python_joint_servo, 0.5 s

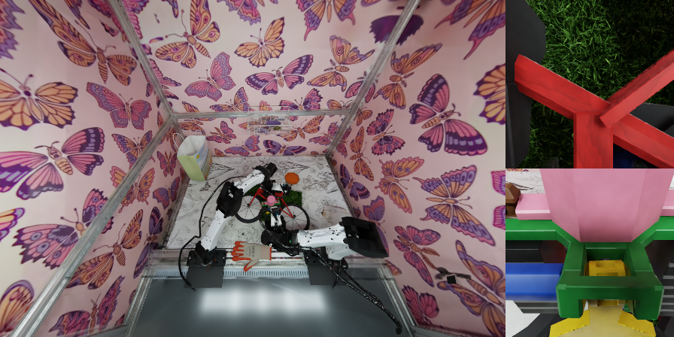R joints 83 84 34 -1 63 48, 187 -40 118, 92 16 -36, 17 -99 0, 56. L joints -41 138 119 -60 23 63, 348 -76 57, -11 -42 -90, -96 27 -1, 44. Camera -116 49 883, 64 1 -77, 0 -100 -2
right.servo_j([1.448, 1.470, 0.590, -0.020, 1.101, 0.841])
right.gripper.move(0.056)
left.servo_j([-0.707, 2.411, 2.076, -1.044, 0.409, 1.108])
left.gripper.move(0.044)

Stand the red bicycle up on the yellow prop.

right.gripper.move(0.052)
left.servo_j([-0.707, 2.411, 2.070, -1.041, 0.407, 1.108])
left.gripper.move(0.000)
